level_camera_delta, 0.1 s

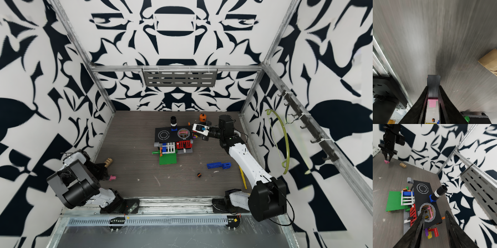R 45 591 454, -88 26 40, 21 -54 81, 37. L -470 843 270, 17 98 -3, -2 3 100, 21. Camera 891, 1 77 63, 100 -1 0

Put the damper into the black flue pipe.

R425476499531498495499 L556446516511517483479
